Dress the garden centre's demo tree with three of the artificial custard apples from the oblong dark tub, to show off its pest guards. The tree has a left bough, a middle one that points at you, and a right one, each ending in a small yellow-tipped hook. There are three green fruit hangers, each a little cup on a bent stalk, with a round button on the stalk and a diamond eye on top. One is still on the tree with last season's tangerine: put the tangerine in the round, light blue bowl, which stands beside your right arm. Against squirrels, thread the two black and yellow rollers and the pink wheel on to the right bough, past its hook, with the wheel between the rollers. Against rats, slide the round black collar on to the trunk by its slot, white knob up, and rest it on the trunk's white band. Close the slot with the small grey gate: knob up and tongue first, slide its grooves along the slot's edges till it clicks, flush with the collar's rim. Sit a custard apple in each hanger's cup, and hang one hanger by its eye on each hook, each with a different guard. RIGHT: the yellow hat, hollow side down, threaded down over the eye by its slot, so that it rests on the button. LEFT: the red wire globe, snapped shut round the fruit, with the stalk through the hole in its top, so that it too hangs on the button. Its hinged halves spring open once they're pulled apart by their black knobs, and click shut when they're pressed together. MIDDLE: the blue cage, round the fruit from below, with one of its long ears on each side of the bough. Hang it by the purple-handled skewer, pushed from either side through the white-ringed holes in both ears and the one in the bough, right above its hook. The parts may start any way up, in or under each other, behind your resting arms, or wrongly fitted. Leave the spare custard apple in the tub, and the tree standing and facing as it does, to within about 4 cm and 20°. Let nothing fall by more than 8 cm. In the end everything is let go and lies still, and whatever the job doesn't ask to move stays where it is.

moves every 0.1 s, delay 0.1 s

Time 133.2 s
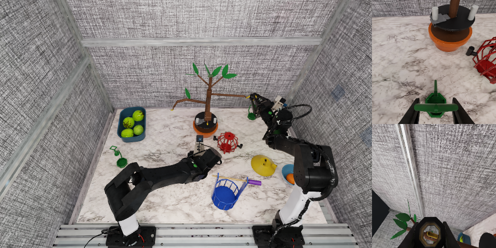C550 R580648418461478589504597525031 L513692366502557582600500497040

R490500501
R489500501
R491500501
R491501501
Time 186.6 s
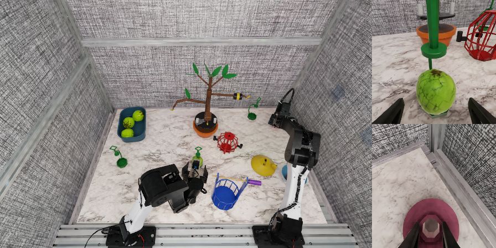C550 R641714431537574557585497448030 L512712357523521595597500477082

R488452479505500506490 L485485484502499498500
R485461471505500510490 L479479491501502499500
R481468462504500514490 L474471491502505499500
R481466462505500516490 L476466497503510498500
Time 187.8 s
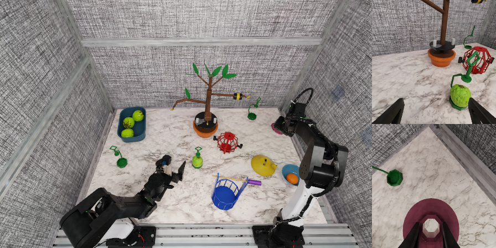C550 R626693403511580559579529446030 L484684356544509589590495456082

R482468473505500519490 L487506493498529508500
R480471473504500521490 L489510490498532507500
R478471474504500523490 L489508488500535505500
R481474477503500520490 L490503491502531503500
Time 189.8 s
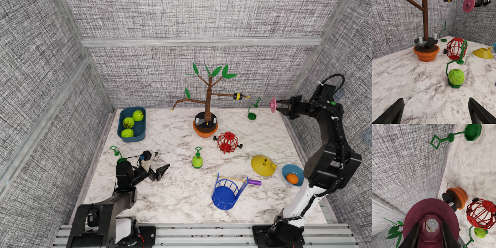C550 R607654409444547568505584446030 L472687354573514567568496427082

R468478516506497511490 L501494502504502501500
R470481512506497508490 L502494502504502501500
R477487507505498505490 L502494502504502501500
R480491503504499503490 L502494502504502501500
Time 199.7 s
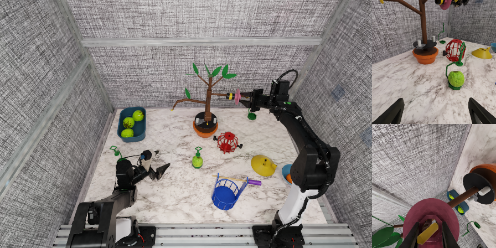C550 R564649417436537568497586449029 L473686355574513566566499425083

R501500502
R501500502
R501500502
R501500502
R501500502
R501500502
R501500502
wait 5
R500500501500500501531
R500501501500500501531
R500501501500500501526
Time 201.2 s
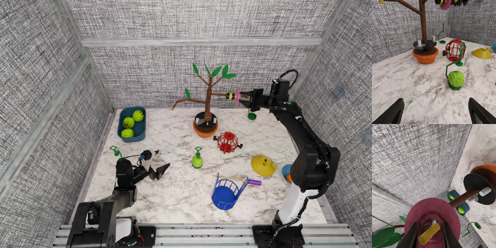C550 R564649417437537568496586450046 L473686355574512566566499425083

R500502501
R501504500
R501504500
R501505500
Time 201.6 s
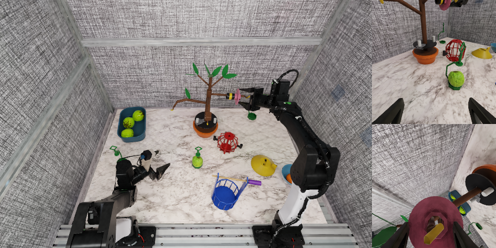C550 R564648418437536569496587451059 L473686355574512566566499425083

R501505500
R501505500
R501505500
R501505500
R501505500
R501505500
R501505500
R501505500
R500504500
R500504499
R500504500
R500504500
R500504500
R500504500
R500504500
R500504499
R499504499
R499504499
R500503500
R500503500
R500503500
R500503500
R500503500
R499503500
R509498490
R519494480
R525491468502496497500
R528482459506493493500
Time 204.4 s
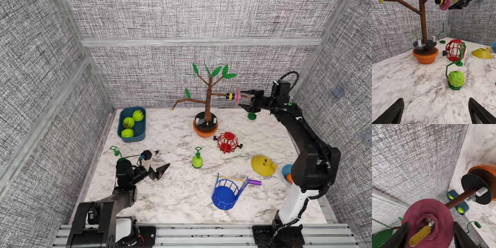C550 R569652415437539567495584446059 L473686355574512566566499425083

R518476463509491493500
R510482463512487490500
R507494462512483487500
R508503461512480485495
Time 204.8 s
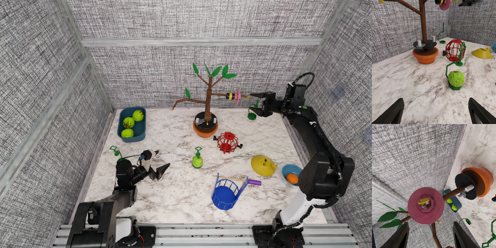C550 R575648405435539565506588453059 L473686355574512566566499425083

R510503460513479484495
R510502460515478483495
R507502458515477483500
R507503459516477483500
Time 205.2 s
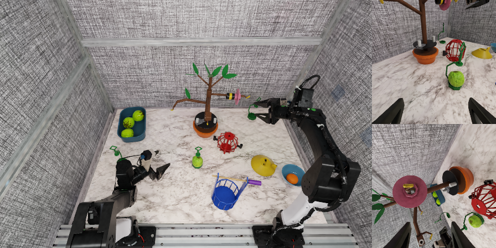C550 R580652396431544557527589465053 L473686355574512566566499425083

R507503459516477483500
R507503461516477483500
R507502462516476484500
R507501464516476484494
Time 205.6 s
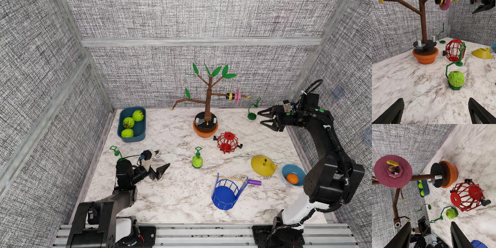C550 R585658387428550549547586481053 L473686355574512566566499425083

R508503466516476484494
R509509468515477485495
R509514470513477485500
R510516472512478485500
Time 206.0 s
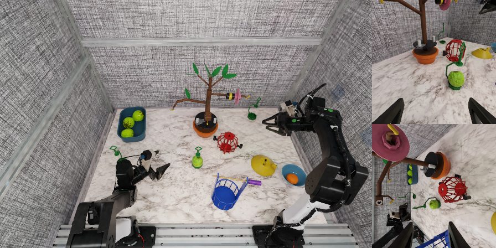C550 R589660378427555542562578505046 L473686355574512566566499425083

R511518474512478484500
R512518475512478483500
R513520475512479483500
R513522475511479483495
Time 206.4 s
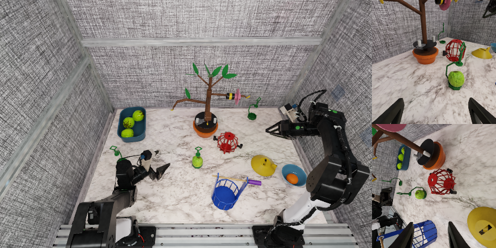C550 R593665373430562536571564528046 L473686355574512566566499425083

R513525475510479483495
R513525476510479483500
R513525477510479483500
R513524478510479484500
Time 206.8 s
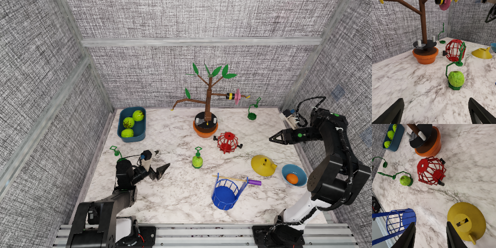C550 R598673368435570530574548548041 L473686355574512566566499425083

R514523479511479483500
R514522481512479483500
R515522483512479482500
R515520485513479482500
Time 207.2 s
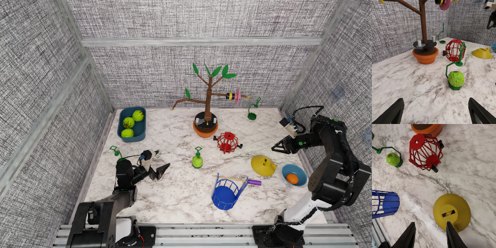C550 R602683363441577525569532565041 L473686355574512566566499425083

R515520487514479482500
R516521488514479482500
R516522489514479482500
R515524492512482484500
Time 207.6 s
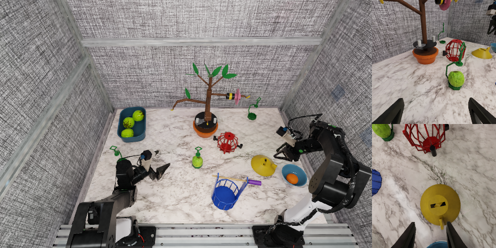C550 R606691360449583524559513580041 L473686355574512566566499425083

R512524494510485487500
R509521495509489490500
R507513497507492493500
R505509498505495495500
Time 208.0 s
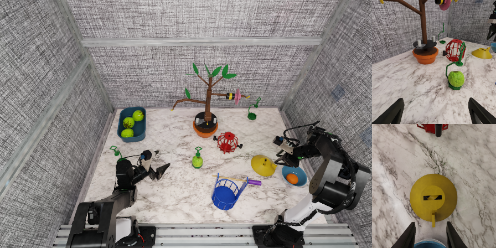C550 R609700358455586524549501587041 L473686355574512566566499425083

R503506499503497497500
R500508497
R499508496
R499508495
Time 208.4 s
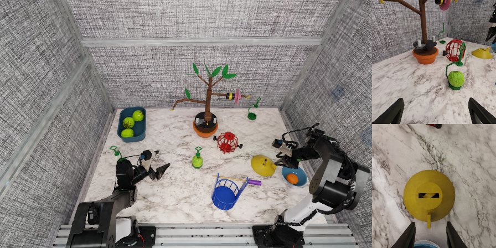C550 R610703359457586526547497588041 L473686355574512566566499425083

R499508495
R498509495
R498509494
R498507494
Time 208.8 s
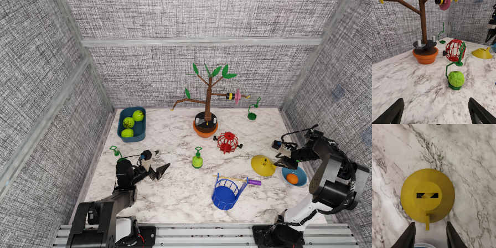C550 R610705359458586528547495588041 L473686355574512566566499425083

R498505494497500502500
R497504494497500502500
R497504493497500502500
R497504493497500502500
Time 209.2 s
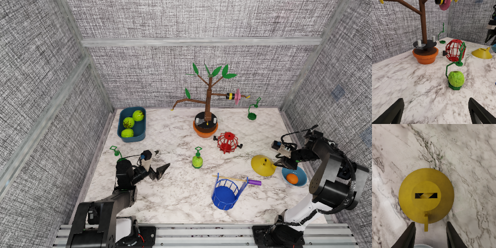C550 R611705360458586528547494588041 L473686355574512566566499425083

R497503492496500502500
R497502493496500502500
R497502493496500502500
R497502493497500502500
R497502493497500502500
R497502493497500502500
R496502493496500502500
R496502492496500503500
R496502492496500502500
R496502492496500502500
R496502493496500502500
R496502493496500503500
R496502493497500503500
R496502493497500503500
R496502493496500503500
R496501493497500502500
R497501493497500502500
R497501493497500502500
R497501494497500502500
R497501494497500502500
R497501493497500502500
R497501493497500502500
R497501493497500502500
R497501493497500502500
R497501493497500502500
R497501494497500502500
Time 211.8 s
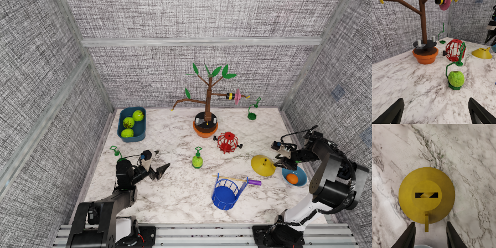C550 R611706359458587528547494588041 L473686355574512566566499425083

R497501495497500502500
R497500497
R498500498
hold
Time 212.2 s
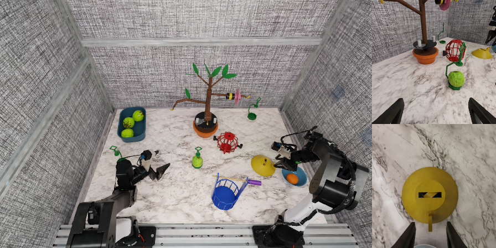C550 R610706358457587526547496588041 L473686355574512566566499425083

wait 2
R499506499
R500512499
R500516499
R501516501
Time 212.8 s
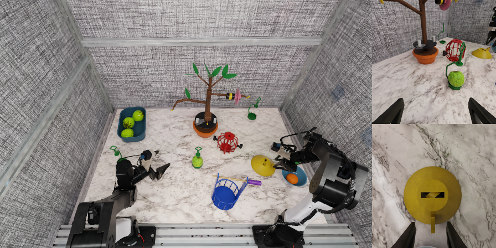C550 R609709357456587524547500588041 L473686355574512566566499425083

R503513504
R503508505503499499500
R504507505
R503508504
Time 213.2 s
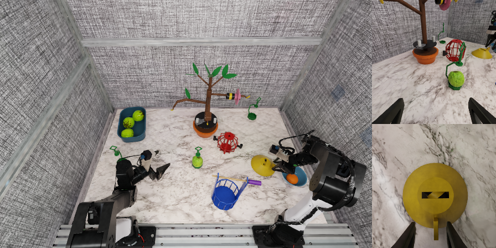C550 R610712357456587524547500588041 L473686355574512566566499425083

R502510503
R502510503
R502507504
R502504505
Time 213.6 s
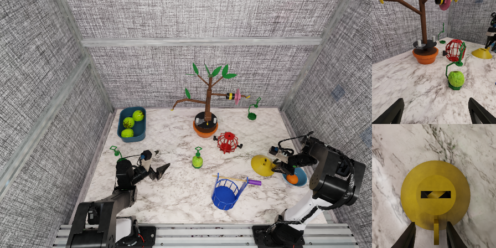C550 R610715356456587523546500589041 L473686355574512566566499425083

R502502504
R501501503
R501501503
R501501503
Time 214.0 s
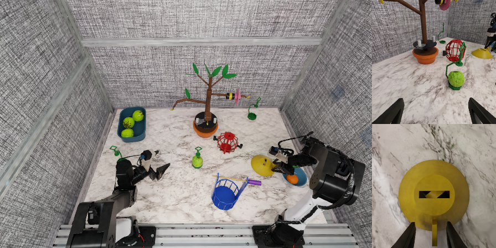C550 R610715357456587524546499589041 L473686355574512566566499425083

R501501503
R501501503
R501501503
R501501502
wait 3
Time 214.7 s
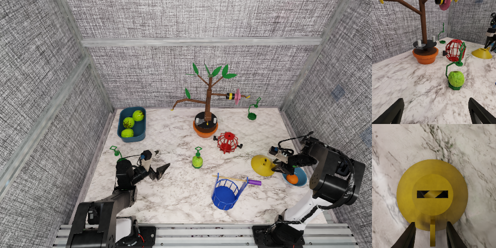C550 R610715357457587525546498589041 L473686355574512566566499425083

R499500501500500500460
R499500501500500500460
R499500500500500500482
R500500500499500500495
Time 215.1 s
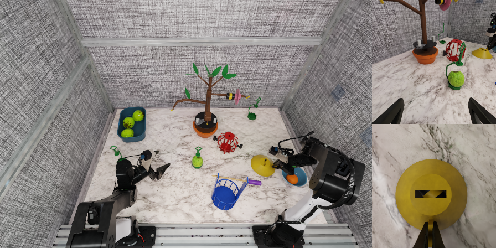C550 R610715357456586525546497589006 L473686355574512566566499425083

R500500500499500500495
R500500500499500500495
hold
hold
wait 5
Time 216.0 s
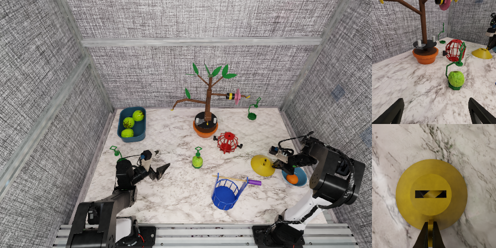C550 R610715357456586525546498589006 L473686355574512566566499425083

R500487500
R500473500
R499459500
R497449500502501499495
R481443497502506500495
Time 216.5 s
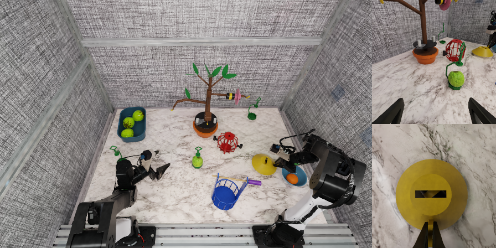C550 R611708358456587523546499589006 L473686355574513566566499425083

R465440494502510500494
R450441492501515501494
R444444491501518502494
R443451490499522503494
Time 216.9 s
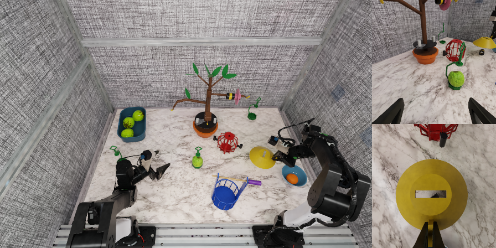C550 R598690357460587530553495585006 L473686355574513566566499425083

R444457490498525503494
R451465492498525503494
R460469494499525503494
R467471498500524502494
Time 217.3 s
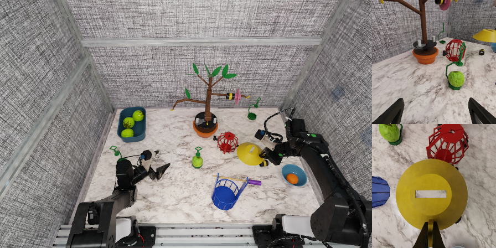C550 R579680353464588532565499576006 L473686355574512566566499425083

R480476502502519501494
R478473504505518501494
R475470504506519501494
R465466503507519502494
